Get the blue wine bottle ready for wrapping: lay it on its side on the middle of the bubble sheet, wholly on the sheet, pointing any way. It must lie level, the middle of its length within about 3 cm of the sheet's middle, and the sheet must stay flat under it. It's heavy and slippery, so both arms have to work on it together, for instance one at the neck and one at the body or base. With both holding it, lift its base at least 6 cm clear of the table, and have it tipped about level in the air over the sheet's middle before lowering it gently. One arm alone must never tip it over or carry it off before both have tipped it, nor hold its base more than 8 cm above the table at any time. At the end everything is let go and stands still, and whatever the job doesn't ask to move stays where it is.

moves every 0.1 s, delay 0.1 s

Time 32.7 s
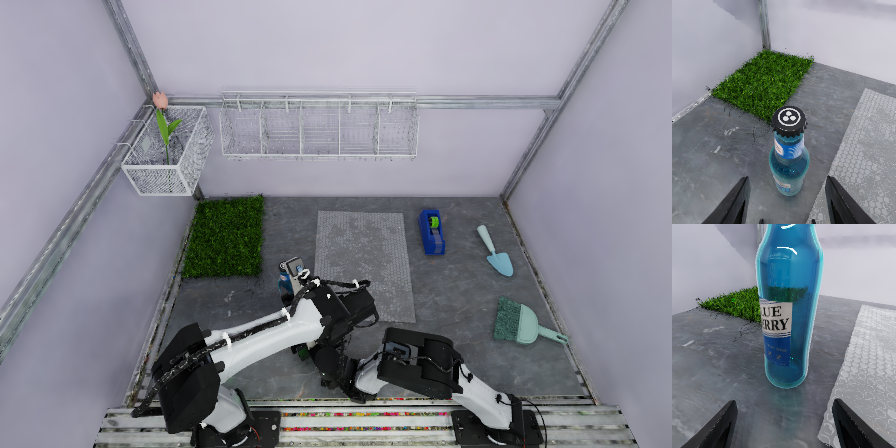C551 R478718344449511586586497551076 L476677347451542576585503553054

R488490519502498503500 L494500518503502499500
R485492520502498503500 L491502518
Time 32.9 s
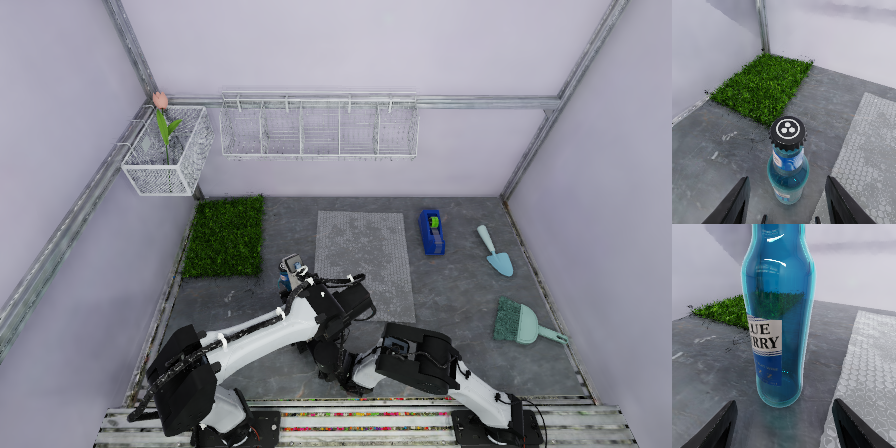C551 R477716348450508586587498550076 L475677349451541577585503553054

R490497514 L495500513502502499500
R493501513 L498500511502503499500
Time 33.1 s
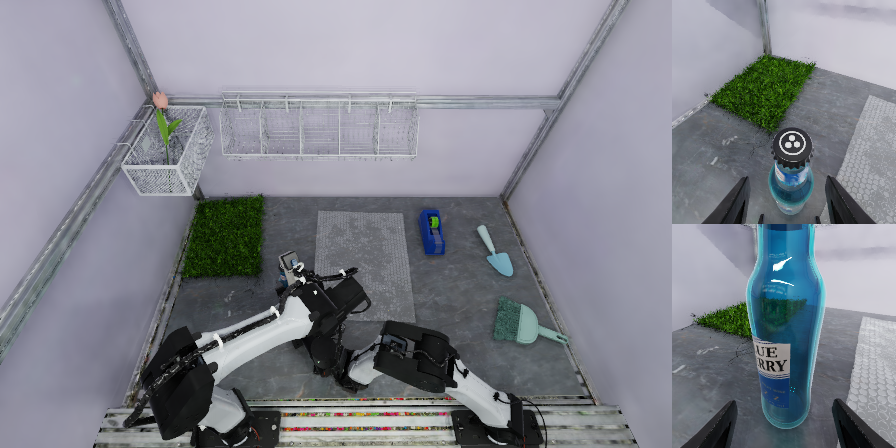C551 R474714350450506586586499550076 L473678351450541577585503553054

R494503511 L498501510501502498500
R492501511 L495501510
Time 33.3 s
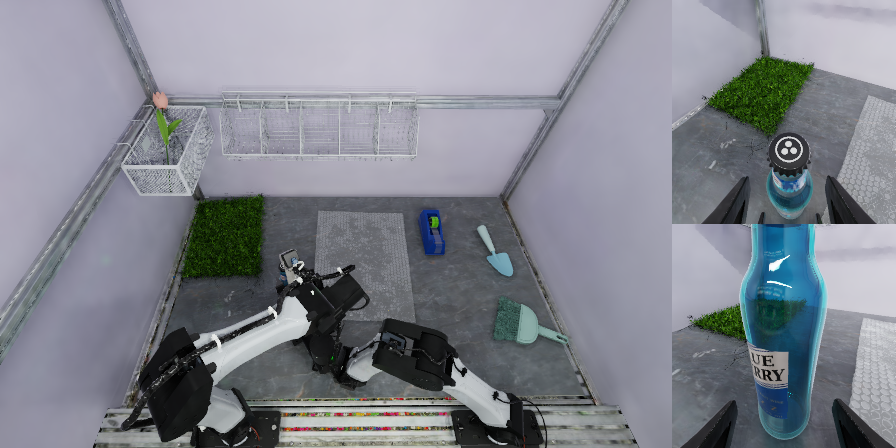C551 R473714352450506586586499550076 L472678352451540577585504552054

R493501512 L496502510501501497500
R494501511 L497503508501502497500
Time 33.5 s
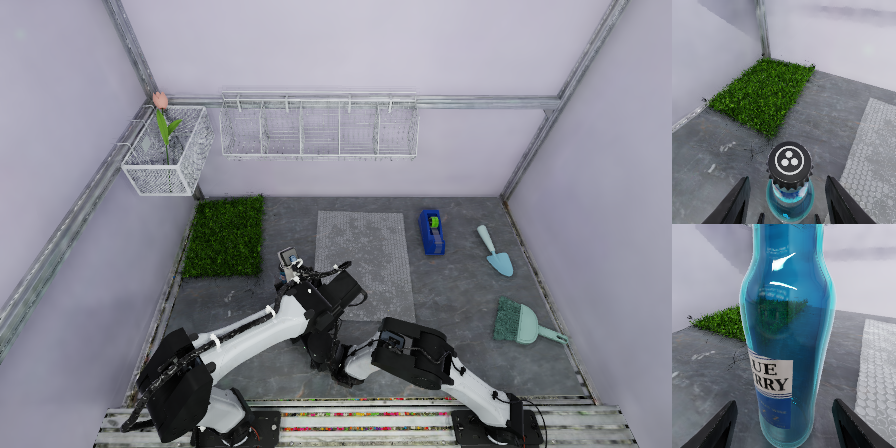C551 R472714353450506586586499550076 L471678354450540577585504553054

R495502511 L498503508501502497500
R495502510 L498503508501502497500
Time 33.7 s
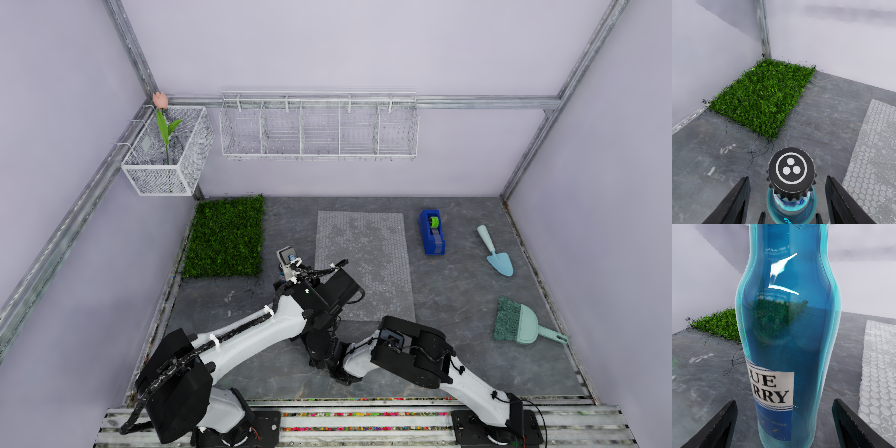C551 R471714355450506586586499550076 L471679355450539577585504552054

R496502509 L499502507500502496500
R497501506 L500502505500502496500
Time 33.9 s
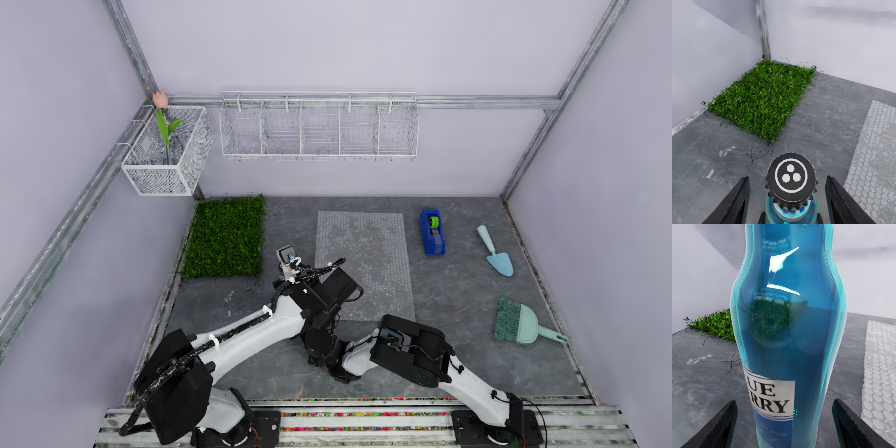C551 R471714356450506586586499550076 L470679356450539578585505552054

R498501504 L502501503500502496500
R499501503 L502501502500502496500
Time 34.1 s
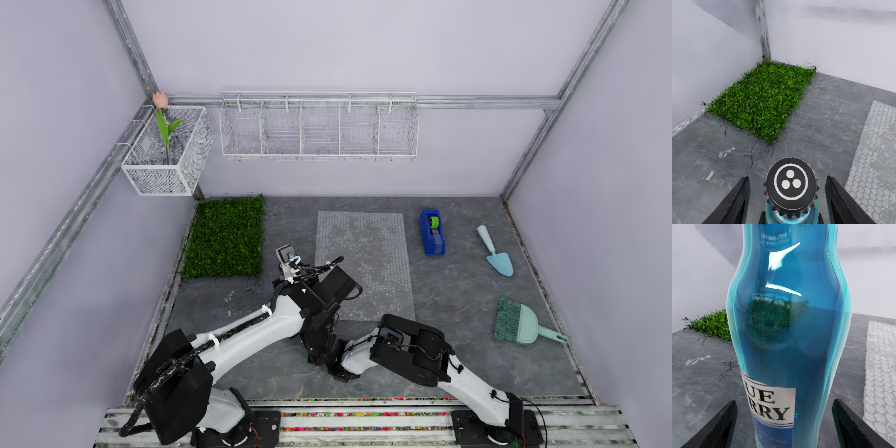C551 R470715356450506586586499550076 L470679356450539578585505552054

R499500503 L501501501500501496500
R499500503 L501501501500501496500
